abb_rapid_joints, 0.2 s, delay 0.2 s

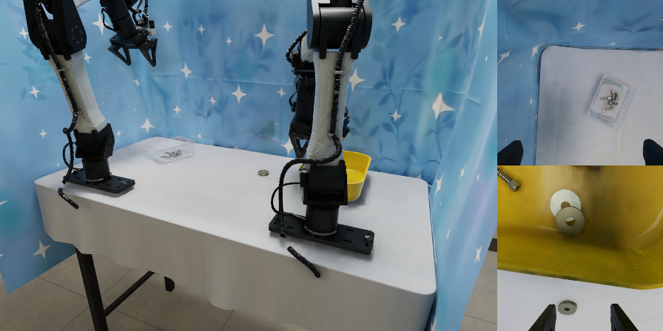R joints 23 91 64 -62 -3 103, 248 -190 89, 0 6 -100, -99 -16 -1, 44. L joints 14 77 97 -85 5 11, 269 349 307, 45 1 -89, 2 -100 0, 94. Camera -552 -388 370, 85 38 -37, 40 -91 0
T_ROB_R: MoveAbsJ [22.5,90.6,63.7,-62.3,-3.0,102.8], vmax, fine, tool0;
T_ROB_R: g_MoveTo 43.7;
T_ROB_L: MoveAbsJ [13.6,76.6,97.4,-84.5,5.4,11.1], vmax, fine, tool0;
T_ROB_L: g_MoveTo 93.9;

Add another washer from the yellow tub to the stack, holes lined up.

T_ROB_R: MoveAbsJ [12.7,86.7,56.6,-58.7,-2.4,99.3], vmax, fine, tool0;
T_ROB_R: g_MoveTo 49.7;
T_ROB_L: g_MoveTo 94.0;
